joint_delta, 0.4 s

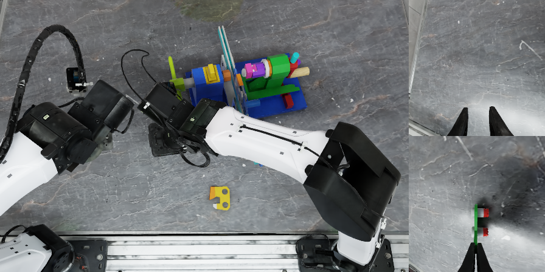R joints 57 114 79 -31 -4 46, 245 87 55, 16 38 -91, 23 -91 -34, 3. L joints -36 72 56 -65 -32 -41, 241 241 153, 42 33 -84, 19 -94 -27, 26. Camera 3 6 815, 32 -1 -95, -1 -100 1

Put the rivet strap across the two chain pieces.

R500487503505500500497 L500500500500500500499
